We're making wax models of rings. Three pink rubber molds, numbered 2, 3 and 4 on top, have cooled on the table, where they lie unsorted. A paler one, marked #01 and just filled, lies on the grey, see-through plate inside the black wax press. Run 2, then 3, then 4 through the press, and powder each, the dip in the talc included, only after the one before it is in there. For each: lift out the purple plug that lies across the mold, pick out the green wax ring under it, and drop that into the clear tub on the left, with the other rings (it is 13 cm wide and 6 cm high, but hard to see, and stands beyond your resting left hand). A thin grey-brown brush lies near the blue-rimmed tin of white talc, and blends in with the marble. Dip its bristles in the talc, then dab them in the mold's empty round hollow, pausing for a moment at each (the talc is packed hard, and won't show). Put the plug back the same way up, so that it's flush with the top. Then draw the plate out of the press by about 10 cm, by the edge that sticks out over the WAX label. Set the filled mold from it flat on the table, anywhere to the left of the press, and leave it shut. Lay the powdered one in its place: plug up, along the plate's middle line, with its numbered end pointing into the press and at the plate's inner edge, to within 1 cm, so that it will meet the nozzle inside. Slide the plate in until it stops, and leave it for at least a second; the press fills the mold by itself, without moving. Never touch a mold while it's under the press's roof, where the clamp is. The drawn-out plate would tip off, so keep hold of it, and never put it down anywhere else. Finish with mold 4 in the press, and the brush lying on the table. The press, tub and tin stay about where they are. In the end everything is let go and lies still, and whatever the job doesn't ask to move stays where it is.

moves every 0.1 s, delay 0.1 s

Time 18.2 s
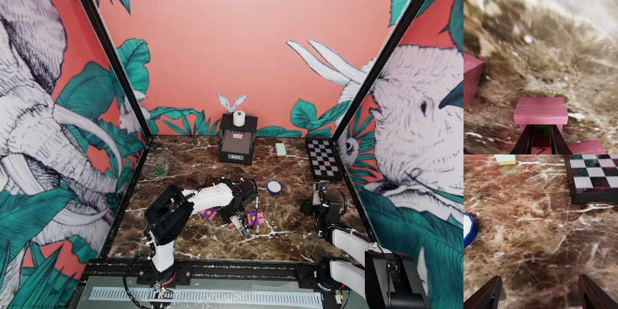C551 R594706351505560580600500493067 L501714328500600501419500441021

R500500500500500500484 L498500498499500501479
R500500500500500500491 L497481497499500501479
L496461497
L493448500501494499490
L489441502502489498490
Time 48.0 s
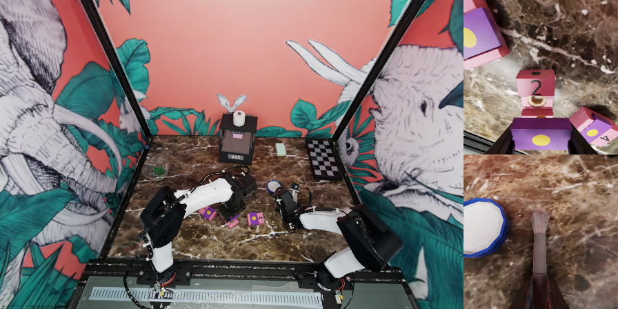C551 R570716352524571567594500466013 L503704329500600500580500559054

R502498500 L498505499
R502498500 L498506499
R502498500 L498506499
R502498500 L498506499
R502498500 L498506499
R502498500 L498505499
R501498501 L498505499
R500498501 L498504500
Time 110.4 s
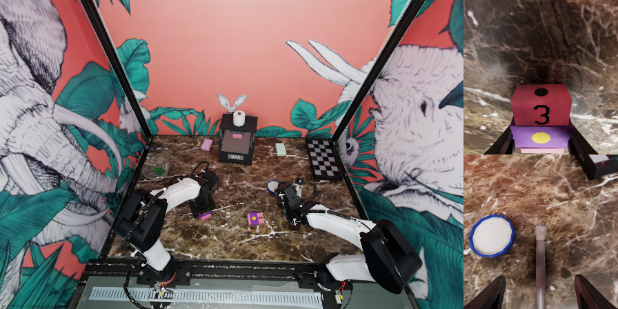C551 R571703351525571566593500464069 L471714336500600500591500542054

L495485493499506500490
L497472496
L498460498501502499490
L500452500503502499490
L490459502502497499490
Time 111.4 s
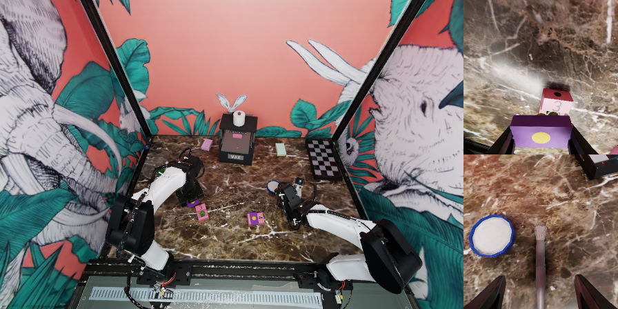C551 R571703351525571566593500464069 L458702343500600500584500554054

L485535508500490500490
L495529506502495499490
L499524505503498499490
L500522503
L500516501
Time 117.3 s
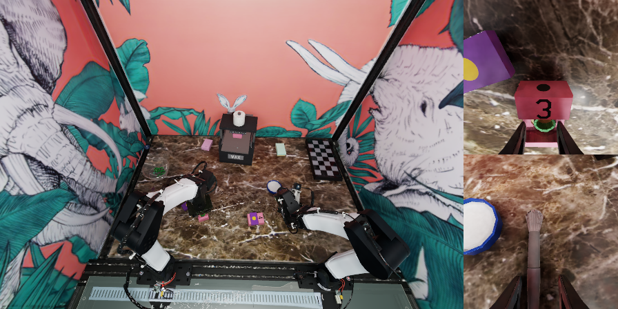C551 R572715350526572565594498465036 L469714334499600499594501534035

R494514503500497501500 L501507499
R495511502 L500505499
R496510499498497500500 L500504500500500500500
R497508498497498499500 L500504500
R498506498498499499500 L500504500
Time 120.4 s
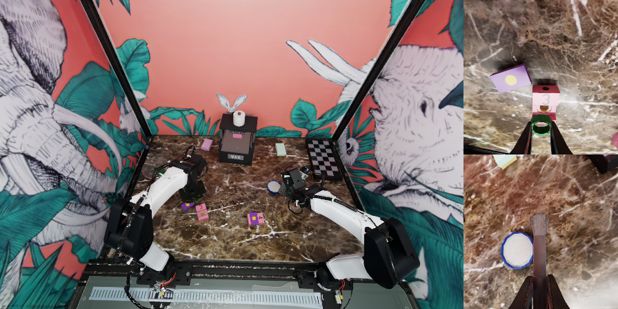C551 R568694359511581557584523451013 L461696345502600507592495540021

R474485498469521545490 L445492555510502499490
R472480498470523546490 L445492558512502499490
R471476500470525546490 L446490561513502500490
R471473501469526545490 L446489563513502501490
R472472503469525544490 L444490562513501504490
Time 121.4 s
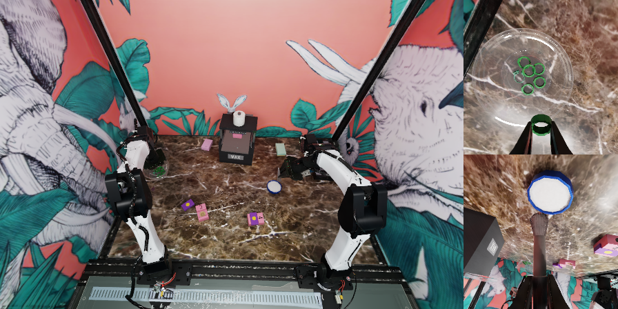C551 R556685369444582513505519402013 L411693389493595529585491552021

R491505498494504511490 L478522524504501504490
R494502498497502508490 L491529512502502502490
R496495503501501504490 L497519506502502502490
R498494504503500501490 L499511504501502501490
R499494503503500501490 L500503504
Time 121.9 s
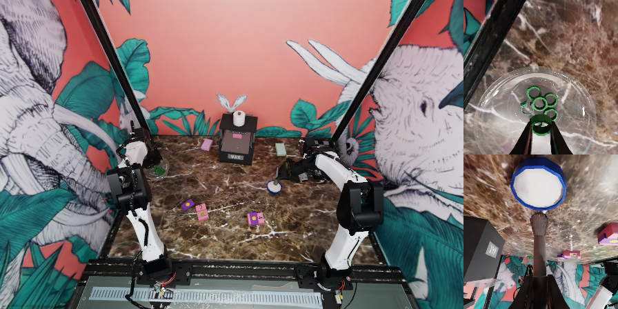C551 R554688368438578510498512401013 L404702395490595530584492553021

R499494502 L501500502501501499490
R499494502 L501501502
R499494502 L501501502
R500494502 L502501502
R500494501 L502501502
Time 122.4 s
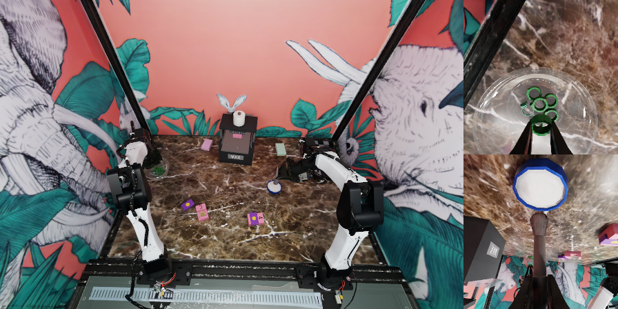C551 R555688369438578511498512401013 L404702395490595530584492553021

R499494501 L502501502
R499494501 L501501502
R499494501 L502501502
R500494501 L501501502
R499494501 L501501501
R499494501
R499494501
R500494501
R500494501
R499494501
R499497500501500501490 L501500501500501500540
R500500500500500500490 L500500500500500500540
L507476498502500500540
L514452496504500499515
R501506501 L532456476500499496509
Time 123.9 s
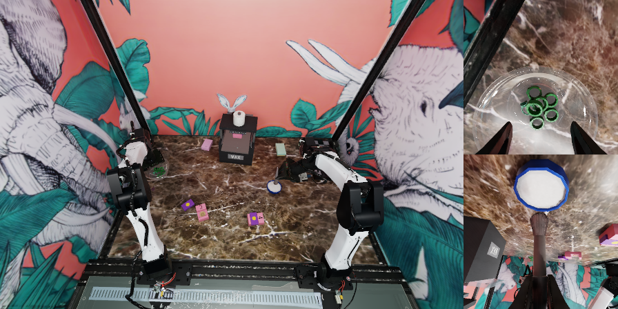C551 R555688369438578511498512401013 L404702394490595529584492553068

R501512502502500501490 L546462458497497493500
R501517502 L561475441493496492500
R500518503 L567489434489495491500
R500514505 L563497432487493493500
R500512505503499501490 L559497432487491496500
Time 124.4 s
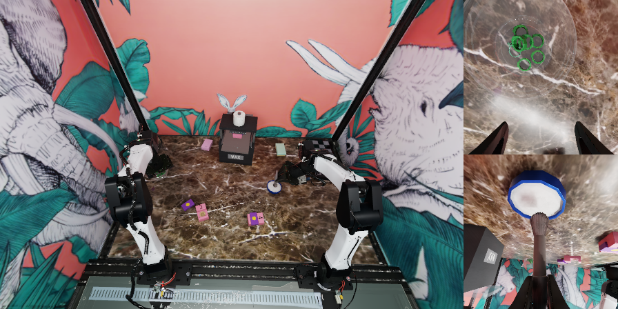C551 R555694369439578511498512401013 L425695373498598518583492555073

R500512504 L557495433488490498500
R500512503 L557493434488490499500
R500508503 L550498444491491500500
R500504502 L542505452493491501500
R501503502 L524516468494492502500
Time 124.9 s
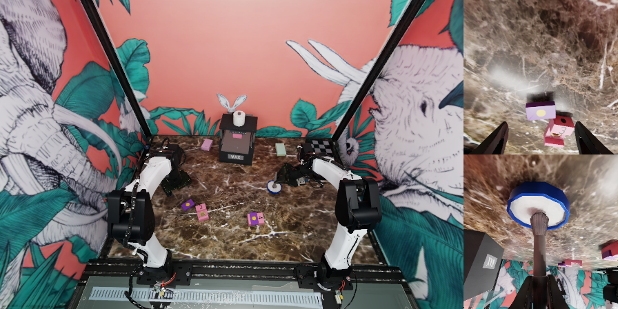C551 R555697369438578512498513401013 L447697352501600504581497558073

R501503501 L511522481496493503500
R501503501 L502514493499495502500
R501503501 L499507498500496502500
R501503501 L498500501501497501500
R500503501 L499499501
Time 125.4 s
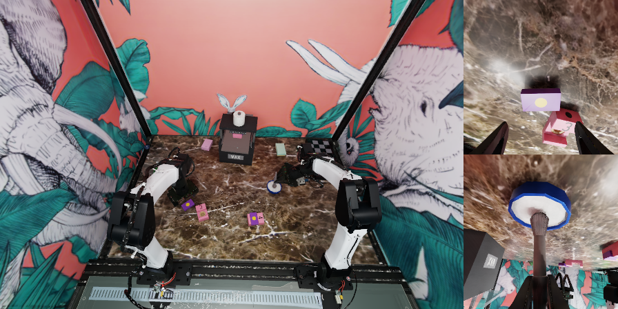C551 R555697369438578512497513401013 L452703346501600499579500562073

R500503501
R500503500 L499499498
R500503500 L499499498
R501502500 L499499498
R500503500 L499499498
R500503500 L499499498
R500503500 L499499498
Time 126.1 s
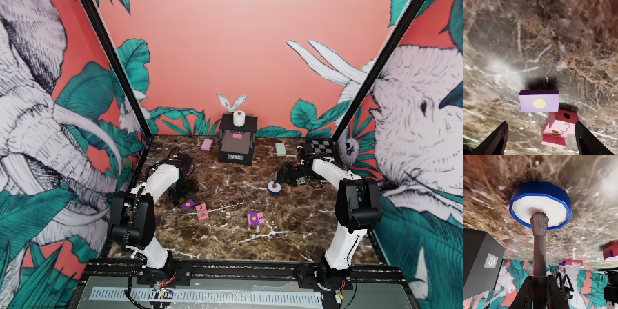C551 R555697370438577512497514401013 L452703346501600500578499562073

R500503500 L499499498
R500503500 L498499498
R501503500 L498499498
R501502500 L499499499
R500502500
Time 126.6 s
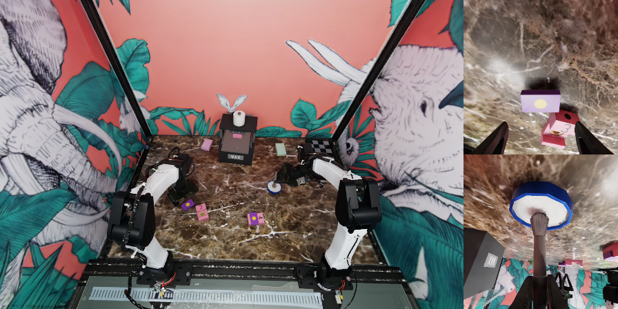C551 R555697370438577512498514401013 L451703346500600500577500563073

R500502500
R500502500
R500476499501500500490 L500508499
R499449498502500501490 L500516498
R483436492504495503490 L501522498
R467430485507491505490 L503525498500501500500
R445448469507485507490 L503523502
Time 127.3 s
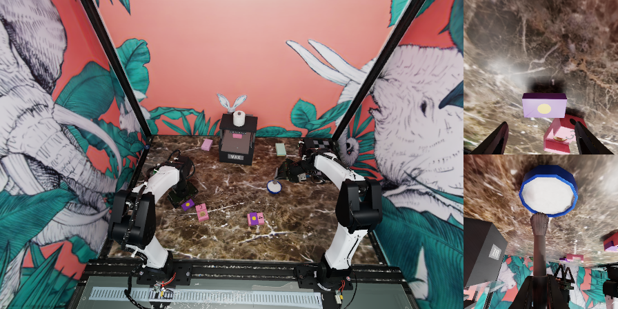C551 R553687371437576514500518402013 L451708344499600497577502564073

R428466456506480508490 L503521504
R420482453504478508490 L502518504
R421491456502478508490 L502516503
R420482463505479510490 L501511502501501500500
R419476467507479512490 L501507502
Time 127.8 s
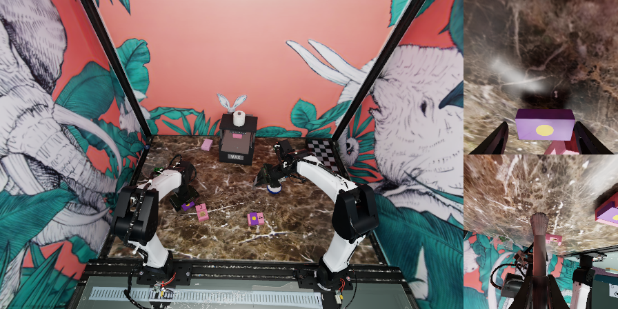C551 R525683355432573497527522406013 L451714344499600498577502563073

R418475468507479512490 L500503503
R418473467507479513490 L499501503502500499500
R420476464505478512490 L500501503
R422479460503477511490 L500501503
R429484466503479511490 L501501502
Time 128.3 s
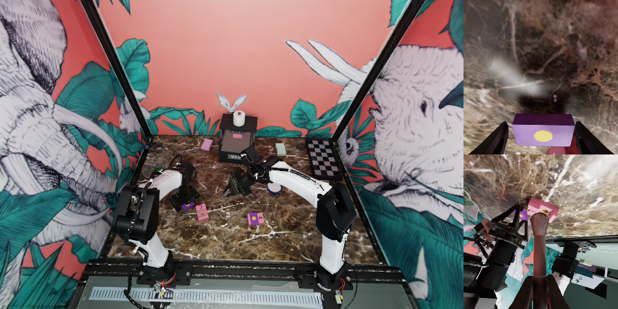C551 R490681339429567478554533423013 L451715345499600498577502563073

R436489470504481512490
R461502479502487508490
R480512487500493506490
R492506493500496504490
R495498496500498504490
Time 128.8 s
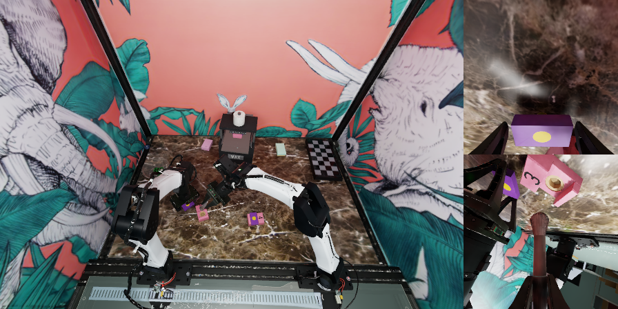C551 R475686331430564468564536432013 L451715345500600499577501563073

R497492500500500503490
R499492503500501501490
R500492501
R499492500
R499492500
R499492500
R499492500
R499492499
R499492499
R498492500
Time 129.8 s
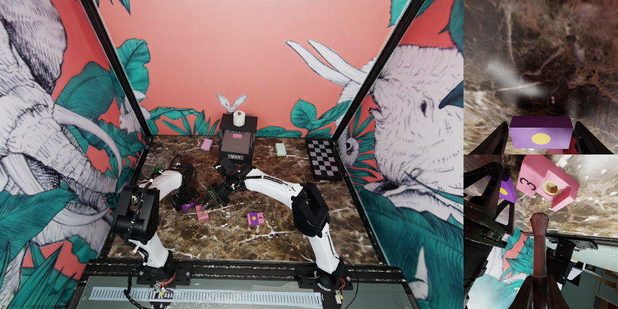C551 R475688331430564467564536432013 L452715345500600499577501563073

R498492500
R498491500
R498491500
R498491501
R498491501
R497503500
R496514499
R496520499
R496521500
R494515501
R493509502502501503490
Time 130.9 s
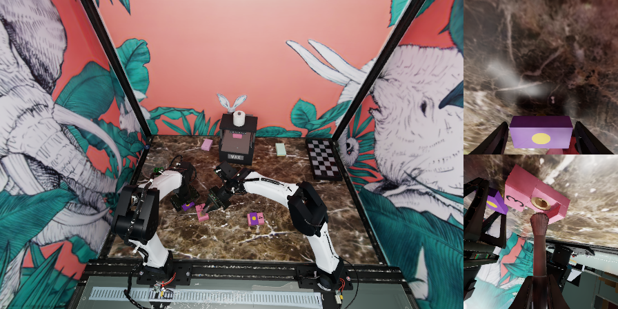C551 R475695331431564467565534432013 L452715345500600499578500563073

R494507501502501503490
R495508501
R495508500
R495508500
R497507499
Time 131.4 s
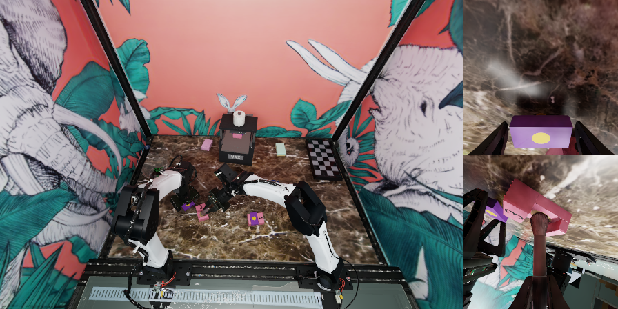C551 R474698332430563468564537433013 L452715345500600499578500563073

R498506498
R499505498
R499504498
R499504498
R499504498
R499504498
R499504498
R499504498
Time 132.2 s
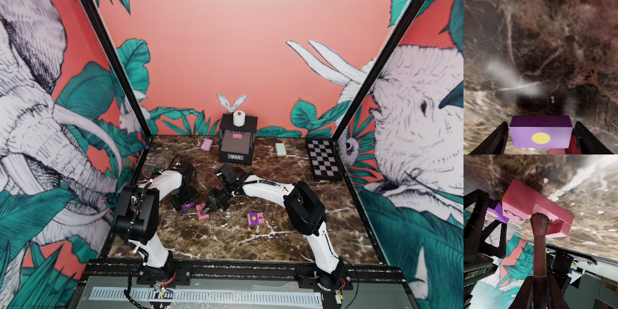C551 R474699332429563469563538433013 L452715345500600499578500563073

R500503498
R500504497
R500503497
R501503497
R501503497
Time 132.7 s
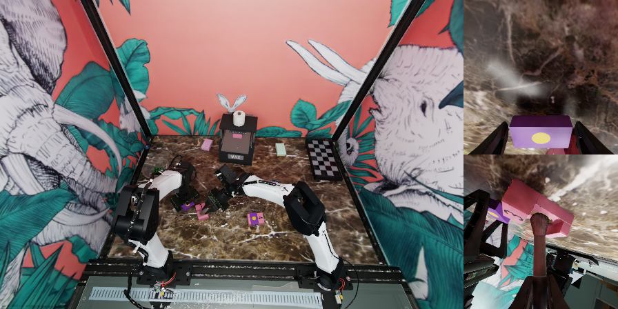C551 R473699332428562469563538432013 L452715345500600499578500563073

R501504497
R501503497
R501503497
R500472499502500501490 L500500500500500500460
R499440500504500505490 L500500500500500500460
R505425506508501505490 L500500500500500500460
R510413511512501507490 L500500500500500500460
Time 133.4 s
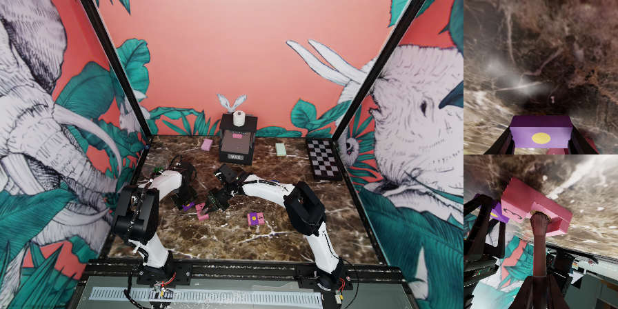C551 R473695332429564469563537432013 L452715345500600499578500563054

R532432520523504505490 L500500500500500500460
R551460527531505502490 L500500500500500500460
R572487535538507497490 L500483499
R576498542543507494490 L499465497
R576498546546506491490 L506452497501504500490
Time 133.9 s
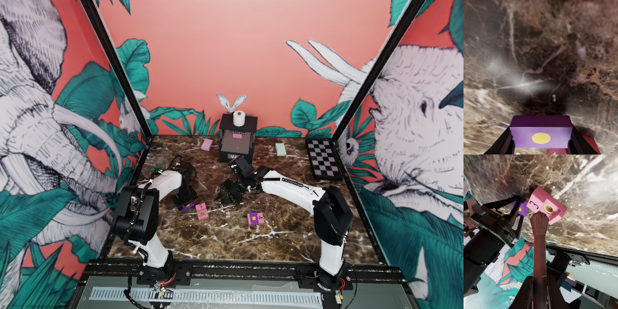C551 R491686337431571490561550438013 L451713344500600498578501563054

R573491548548505489490 L512447498502508500490
R573488549547504486490 L528465484499517501490
R575488549546504483490 L541484470496525502490
R577490549543504479490 L545503469497527503490
R579490548540504475490 L541513477500524502490
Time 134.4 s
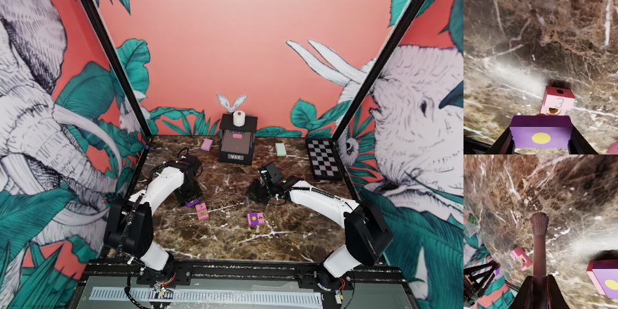C551 R526694350452581532570558459013 L463699339501600501590499544054

R579489548537504472490 L524521487500515502490
R580488548535504470490 L512525498500508502490
R582492546531505466490 L504518505501503501490
R583495545527505464490 L502513506
R583493544524506463490 L502506507501500501490
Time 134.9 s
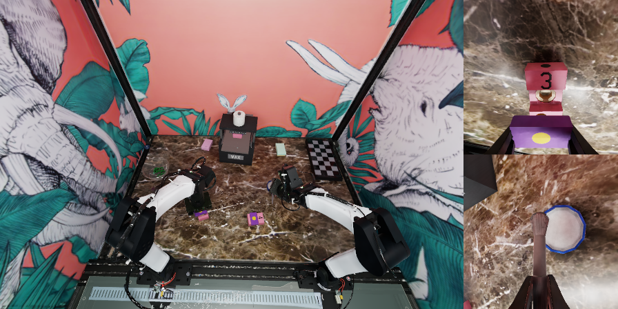C551 R555701362484581556586540468013 L469705333500600498595501532054

R583491544521507462490 L502503507501499500490
R572497539517507466490 L502502506
R561501535514506470490 L502502506
R539504526511504480490 L502502506
R523505521510502488490 L502502506
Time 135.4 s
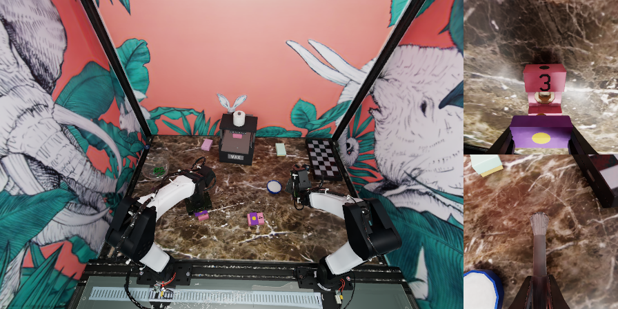C551 R583709371521573565593506463013 L469705333500600499595500532054

R511502516510501494490 L502502506
R506501514509500497490 L502502506
R504494513508500498490 L502501505
R503489512507500498490 L502500505
R500494505503499499490 L501499503
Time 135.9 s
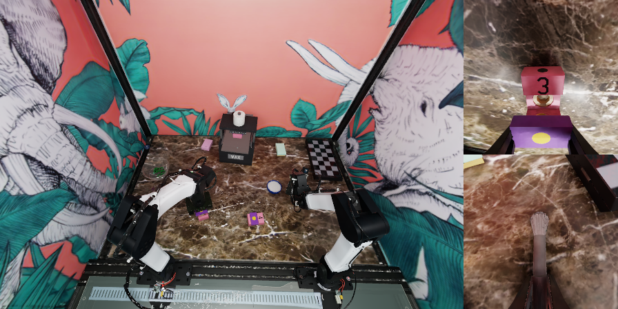C551 R586716374526569567593501463013 L469706334500600499595500532054

R497500500499497500490
R498500500
hold
hold
hold
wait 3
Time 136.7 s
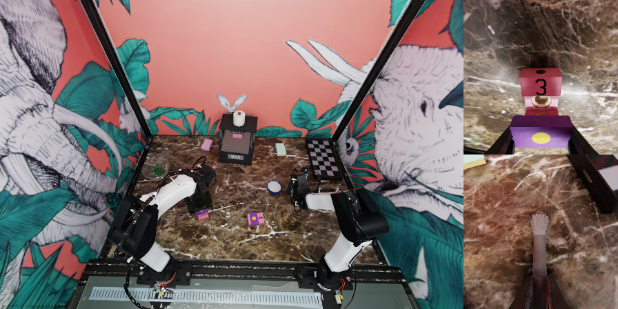C551 R586716374526569568593500464013 L470706335500600499595500533054

hold
R499498500501501501540 L500506501500499500490
R499495501502502501540 L500512502500498500490
R500471504505504501540 L500514502
R502446507508506502519 L499515499
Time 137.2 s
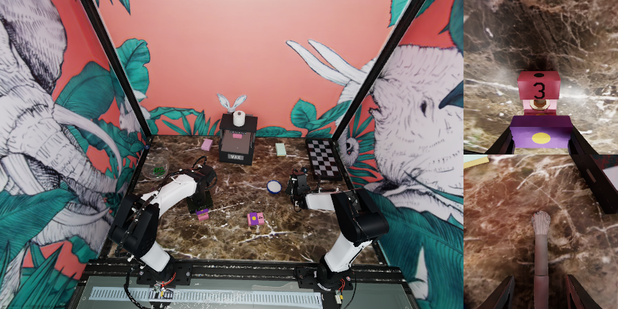C551 R586716374525569567594500465054 L470707336500600500594500534054

R485427513518509509513 L498514496
R466414521529511515500 L497512495
R443431520533513523500 L497509496
R433449518534514529500 L497507495
R429452519536515536500 L497506495
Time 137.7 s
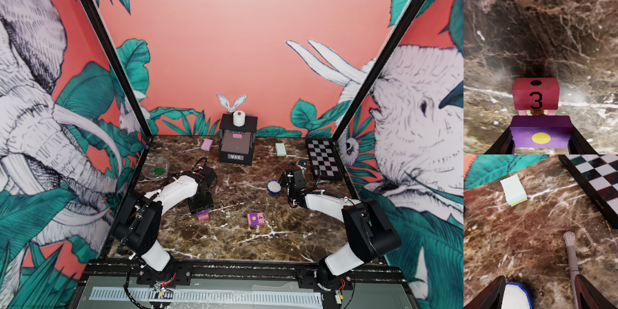C551 R572698376519559579591519464070 L471709337501600501594499534054

R429448522538515541500 L496506494
R428440523538515547500 L496506494
R427434523538513552500 L496506493
R427433522535511556500 L496506493
R428436519532509558500 L496506493
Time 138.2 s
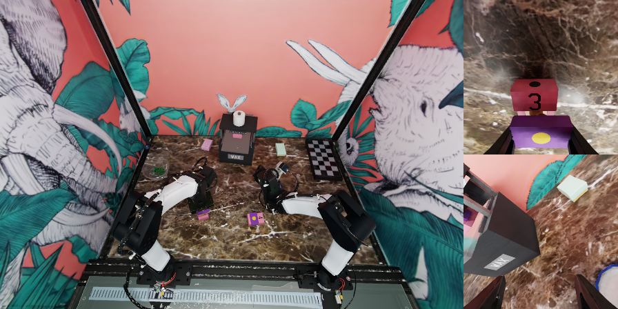C551 R540689381504535594570566473070 L471710337501600501594499534054

R429438517528506559500 L496506493
R430440514525503559500 L496505493
R440452516520501553500 L497504494
R450463517517499547500 L498503496
R475480520512501534500 L498503496
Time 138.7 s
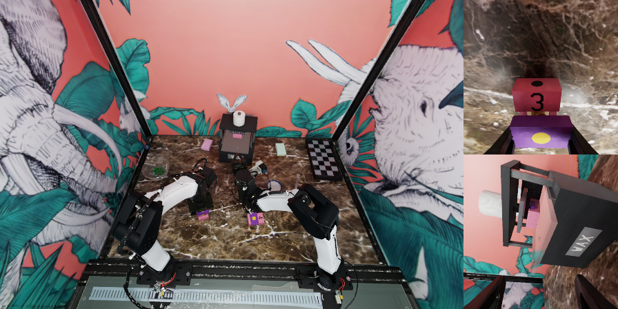C551 R510678388491508599520598494070 L470710336500600501594499534054

R493491522508502523500 L498503496
R502489515506502515500 L498503496
R503483510506502511500 L498503496
R503486504504502507500 L498503497
R501494499502502503500 L498502498
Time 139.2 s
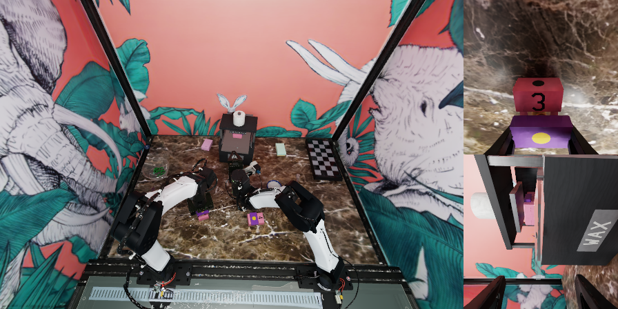C551 R506681394490502600504600498070 L470711336500600500594500534054

R501495499502502503500
R502495500502502503500
R503495500502502503500
R503495500502502503500
R503495500502502503500
R503494500502503503500
R503494500502503503500
R502494500502502503500
R502494500502502503500
R502494500502502503500
R502494500502502503500
R502495500502502503500
R502495500501502503500
R501496500
R501497500
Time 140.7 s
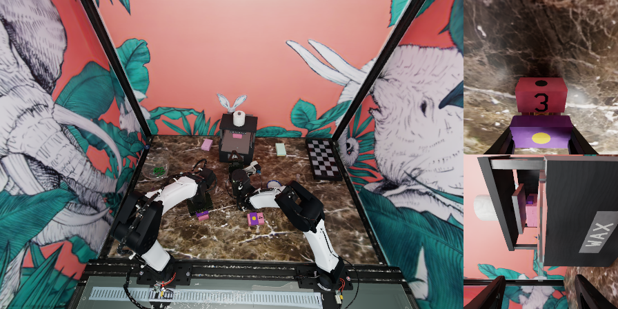C551 R506680394491501600503600499070 L470711335500600499594500535054

R501497500
R500497500
R500497500
R500497500
R500497500
R500497500
R500497500
R499497500
R499497500
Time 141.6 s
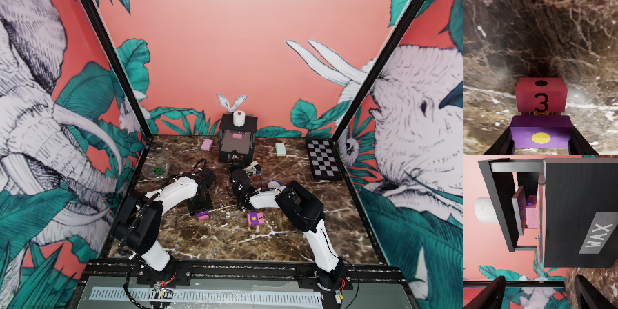C551 R507680394492501600502600499070 L470711335500600499594500535054

R499497500
R499497500
R499497509 L500502500
R499496519501499499500 L500504500
R499497525 L500506500
R501500526 L500507500
R503504523499499497500 L500508501
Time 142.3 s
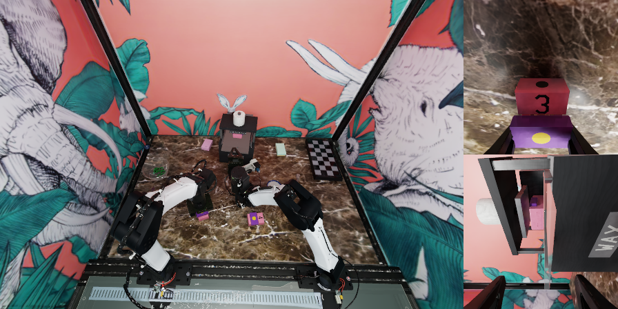C551 R506678398493499600499600501070 L469712335500600499594500535054

R501505521499498497500 L500508500
R499504519499498497500 L501508501
R499503518499498497500 L501507501
R499503513499498497500 L501505501
R499503508499498497500 L501503501
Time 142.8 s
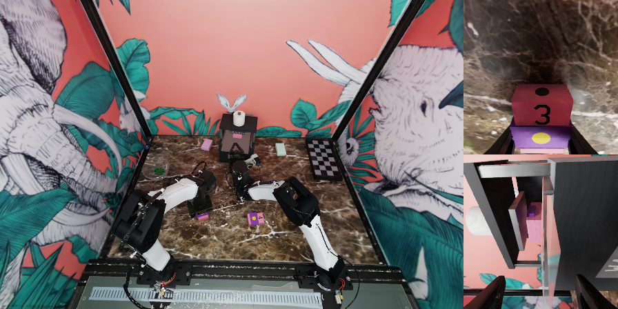C551 R507678405494499600499600501070 L469714335500600499594500535054

R499505502498498497500 L501503501
R498506499498498497500 L501503501
R498506499498499497500 L501503501
R499505500498499497500 L501503501
R501505501498499498500 L501503501
R501504501 L500503500
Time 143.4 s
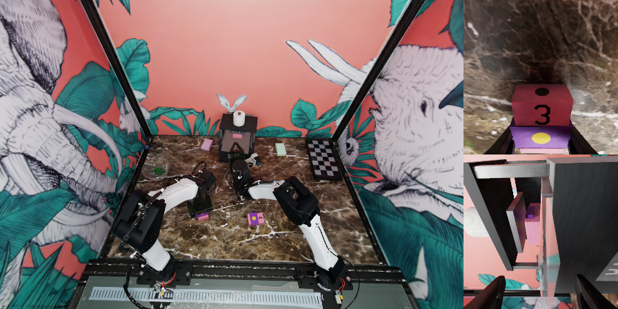C551 R508679406493499600500600501070 L469714335500600499594500535054

R501504501 L500503499
R501504501 L500503499
R501504501 L500503499
R501504501 L500503499
R501504501 L500503499
R501504501 L500503499
R500503500 L500503499
R500503500 L500503499
L500503499
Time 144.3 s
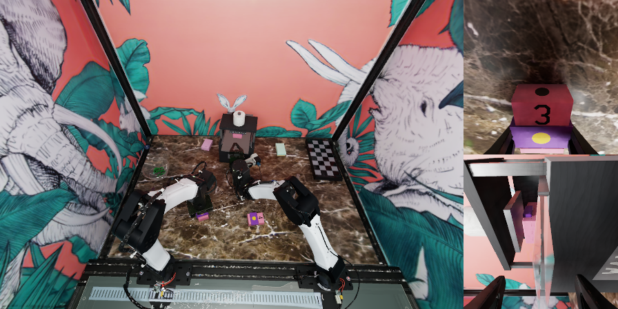C551 R507680406493501600501600499070 L469714335500600499594500535054

L500503499
L500503499
R500501500501500499460 L500501500500501500517
R499502500501500499460 L500499500500500500517
R499501500501500499460 L500499500500500500515
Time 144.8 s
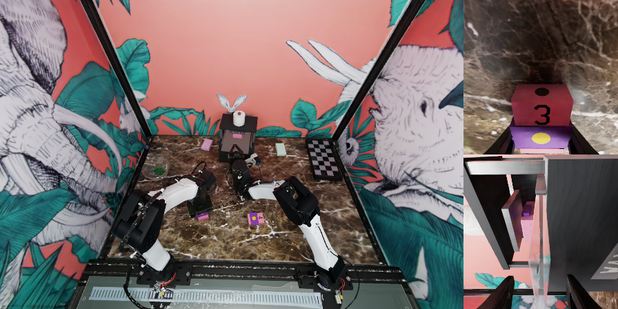C551 R507680406492501600501600499041 L469715335500600500594500535062

R500501500501500499469 L500496500
R500501500501500499479 L500495500
R500501500501500499493 L500495500
R500500500501500499493 L500475499
R500500500501500499493 L499454499
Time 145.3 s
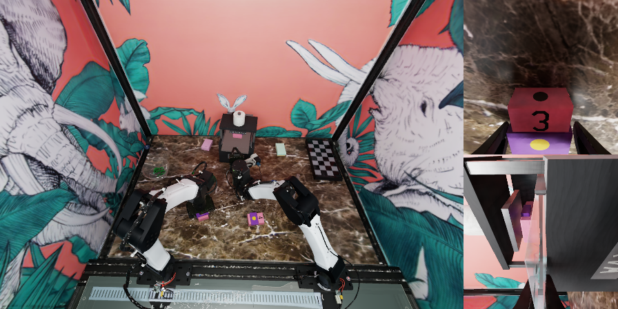C551 R507680406492501600501600499008 L469716335500600499594500535070

R502488495503501501493 L500434506505503500500
R503476490504501503493 L501420514510506499500
R503477484504502503493 L501418526517512500500
R502477479504502503493 L501420536522516502500
R500478474504502503493 L504425547526518503500
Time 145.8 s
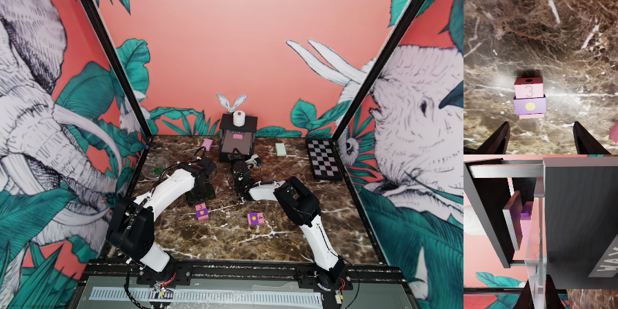C551 R508680404492501600501600499008 L472694343502599511596494529070

R499478472504502503493 L507426555529518503500
R499478471504502503493 L515427560532518504500
R499479471503502503493 L522429562533517504500
R499479471503502502493 L533438566534516505500
R499480471503503502493 L542442568534514505500
